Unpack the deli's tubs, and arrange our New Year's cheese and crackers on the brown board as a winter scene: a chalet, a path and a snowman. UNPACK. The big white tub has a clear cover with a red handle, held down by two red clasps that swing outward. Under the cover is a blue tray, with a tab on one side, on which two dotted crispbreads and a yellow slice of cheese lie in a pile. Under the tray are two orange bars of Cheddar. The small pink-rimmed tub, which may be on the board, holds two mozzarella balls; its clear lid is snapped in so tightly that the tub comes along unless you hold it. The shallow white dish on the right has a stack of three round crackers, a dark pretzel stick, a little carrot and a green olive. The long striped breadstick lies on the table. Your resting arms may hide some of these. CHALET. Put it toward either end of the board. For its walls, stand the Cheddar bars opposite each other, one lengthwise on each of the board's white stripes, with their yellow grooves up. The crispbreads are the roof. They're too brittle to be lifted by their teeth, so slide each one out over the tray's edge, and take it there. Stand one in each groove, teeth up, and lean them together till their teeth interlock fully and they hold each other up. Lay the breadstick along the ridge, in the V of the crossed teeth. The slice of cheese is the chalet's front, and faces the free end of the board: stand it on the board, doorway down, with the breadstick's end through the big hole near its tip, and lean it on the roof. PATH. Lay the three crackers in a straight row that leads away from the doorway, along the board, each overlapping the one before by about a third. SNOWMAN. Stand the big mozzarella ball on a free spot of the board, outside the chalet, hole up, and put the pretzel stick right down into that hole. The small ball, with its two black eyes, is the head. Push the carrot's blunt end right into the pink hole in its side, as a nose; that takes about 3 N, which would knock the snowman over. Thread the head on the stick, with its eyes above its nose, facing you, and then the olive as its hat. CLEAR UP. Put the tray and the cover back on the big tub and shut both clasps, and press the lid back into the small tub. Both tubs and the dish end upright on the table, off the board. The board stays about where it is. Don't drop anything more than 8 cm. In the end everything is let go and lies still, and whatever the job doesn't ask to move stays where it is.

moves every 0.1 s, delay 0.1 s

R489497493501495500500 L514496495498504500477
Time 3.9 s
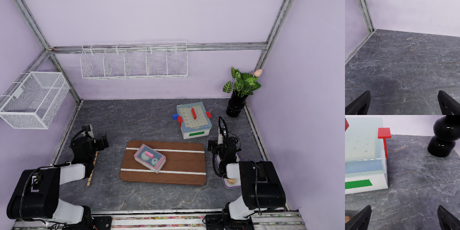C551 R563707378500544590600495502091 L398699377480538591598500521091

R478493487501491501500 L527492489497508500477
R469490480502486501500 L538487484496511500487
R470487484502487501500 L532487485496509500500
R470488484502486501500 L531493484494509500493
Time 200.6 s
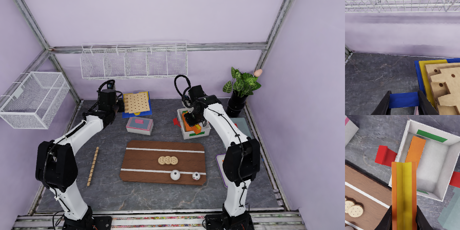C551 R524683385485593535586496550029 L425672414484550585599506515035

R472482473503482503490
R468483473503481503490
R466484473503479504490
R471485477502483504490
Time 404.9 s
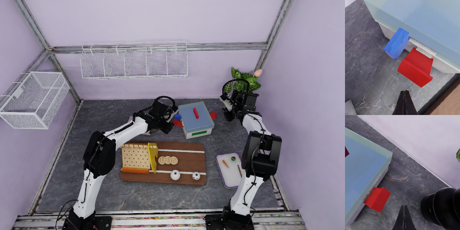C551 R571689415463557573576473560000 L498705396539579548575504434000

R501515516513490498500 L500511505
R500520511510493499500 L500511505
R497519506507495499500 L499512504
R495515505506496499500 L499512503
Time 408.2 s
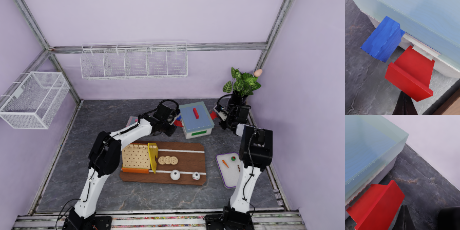C551 R566708418455549575569466564000 L501710396536581547575505435000

R489478498 L508493504
R489478497 L509494504
R489480496 L511494504
R490482496 L513494504
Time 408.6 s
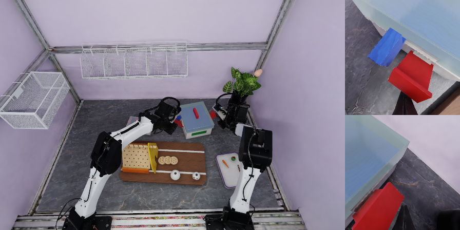C551 R564705418455548575569465564000 L501708397533582546576506435000

R491484496 L515495504
R491485496 L517496504
R492486496 L518498503
R492486496 L518500501
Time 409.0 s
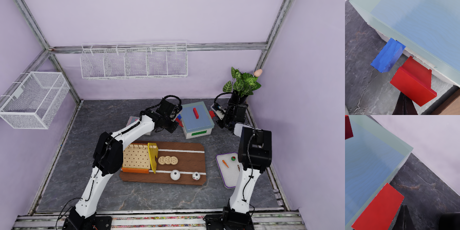C551 R562704418455548575569465564000 L503707398533582547577506436000

R493485497 L517502500
R494485497501502498500 L515503500
R496485498502502498500 L513499502
R496485498 L510495503500500498500
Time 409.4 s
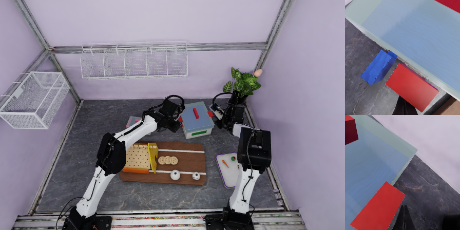C551 R560704417455549575569466564000 L507706399534581548576506436000

R496485498 L508493503501500498500
R496485498 L507492503
R496485498 L507490504502500497500
R496486498 L508488505503500497500
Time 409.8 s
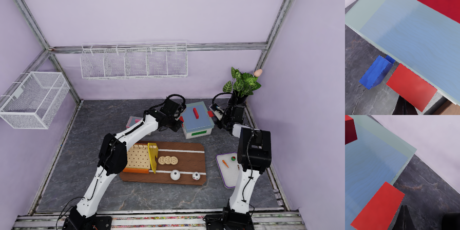C551 R560704417456549575570465563000 L508705399534581548576506436000

R497489499 L507490504503500497500
R499496499 L507490504503500497500
R501502499 L507490504502500497500
R501504499 L507490504502500497500
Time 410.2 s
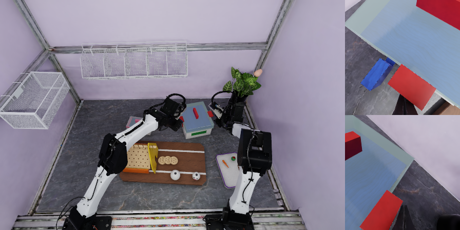C551 R559700417456548576569463562000 L508704399535581548576506436000

R501504499 L507490504502500497500
R501504499 L506493503502500498500
R501503499 L505496503
R501503499 L505497502
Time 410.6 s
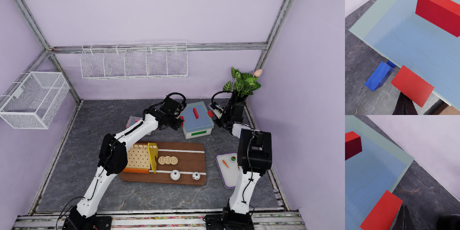C551 R559700417456548576569463562000 L509702400535579549577506436000

R501503499 L504499502
R501503499 L504499502
R501503499 L504499502
R501503499 L504499501
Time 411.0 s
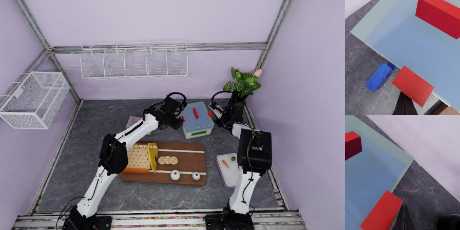C551 R559700417456548576569463562000 L509702400535580549577506436000

R501503499 L503499501
R501503499 L503499501
R501503499 L503499501
R500502500 L503499501
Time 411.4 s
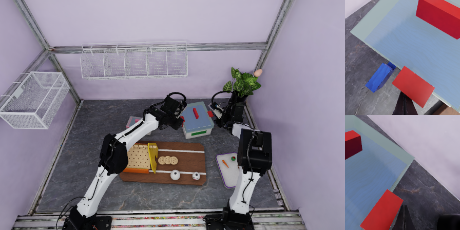C551 R559700416456548576569464562000 L509702400535580549577506436000

L503499501
L503499500
L503499500
L503499500
L502499500
L502499500
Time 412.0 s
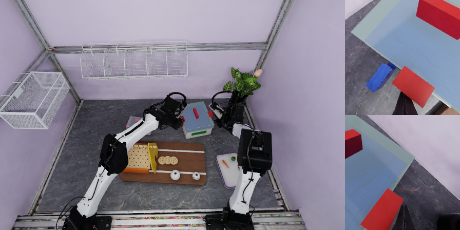C551 R559700416457548576569464562000 L509702401535579550577506436000

hold
hold
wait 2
R509496498 L497492498
R518491496 L492485496
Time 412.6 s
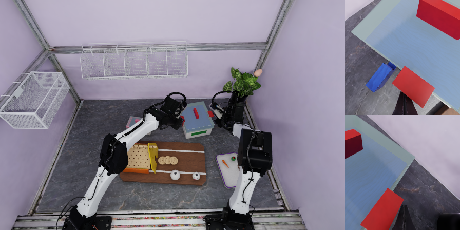C551 R559700416457548576569464562000 L510702401535579550577506436000

R526474485 L489469491
R531456475500499500500 L486452485
R531441464498503499514 L483432478
R527433456497505498512 L481416473
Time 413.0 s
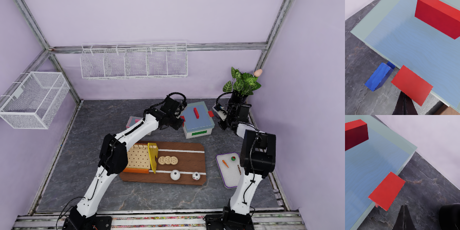C551 R565699411455552573569469565001 L510700400537579550576505436000

R515450467498504498529 L482428478
R509472465492505499520 L482447471496497502500
R507491462487507499511 L479473463489494505500
R508494458484509499500 L479488460486493506500
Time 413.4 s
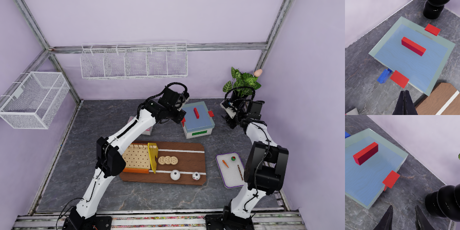C551 R569684401457553573570469564031 L513680397543573554575504434000

R510492455485510497500 L483491455485491506514
R512493455485511496500 L485491452485489505507
R512499453484512496500 L485491449485487504500
R512502465487511496500 L480492461488488505500
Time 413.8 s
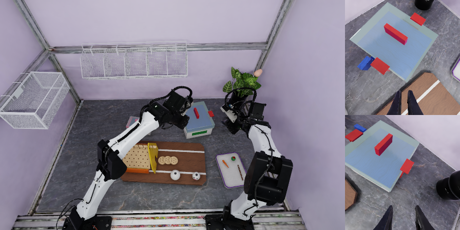C551 R567683388460565564574481565031 L518680383542579545577496436007

R512506465487511496500 L479497464488487506539
R512507464486511496500 L480501465488485506539
R511509457485512495500 L481507460487484507521
R511504466489510495500 L479504468489486508500
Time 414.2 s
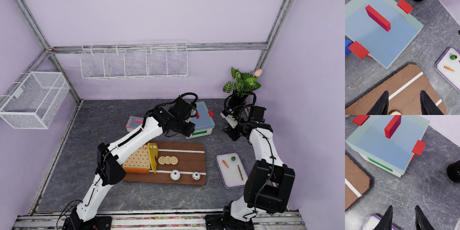C551 R567686378464574557576487563031 L522680373541582540580489441043

R511507465489510495500 L481502466491487507516
R511512464487510495500 L481503467491486507516
R510517458485511495500 L481507464491485508509
R510512466488510495500 L479502474493486507500
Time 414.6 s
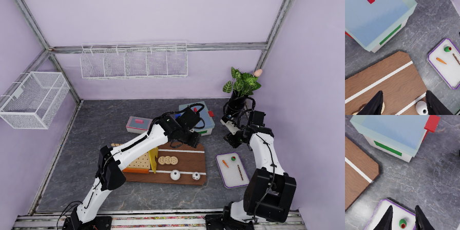C551 R568690366470583547580495560031 L526686359536587534585484450058

R510511466489510494500 L480503471493486508500
R509512465488509494500 L479503471494485508500
R509516459486510493500 L481505467493484508500
R509513466488509494500 L477503474494486509500
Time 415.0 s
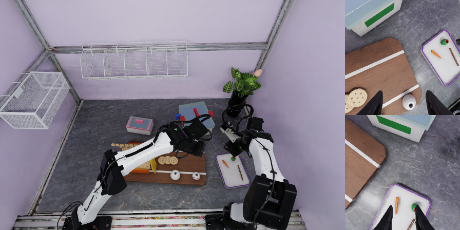C551 R568696355474589538583500556031 L530691348533589530589481458058

R509516474491508494500 L480501472495486509500
R509519481494506495500 L479502471495485510500
R508524483495506495500 L479505468495484511500
R509515491498505495500 L476505478496486511500
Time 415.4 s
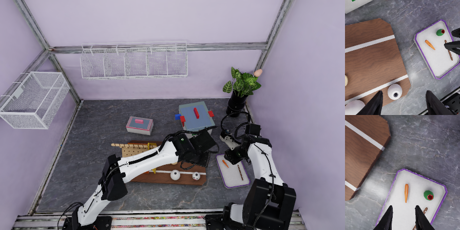C551 R568703346477593527585506553031 L534692337532591527591479466058

R510516499501504494500 L476512482496487512500
R511518506504504494500 L475518488497487512500
R510519506504504495500 L473520494498488513500
R510511506503504495500 L471527500499490514500
